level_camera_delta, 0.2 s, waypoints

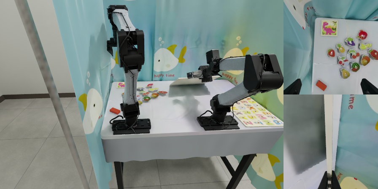R 386 397 900, -4 63 78, -7 -78 62, 6. L -121 229 856, -4 87 48, 100 0 9, 95. Camera 533, 0 51 86, 100 0 0

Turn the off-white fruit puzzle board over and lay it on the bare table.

R501546497513503504498 L500500500
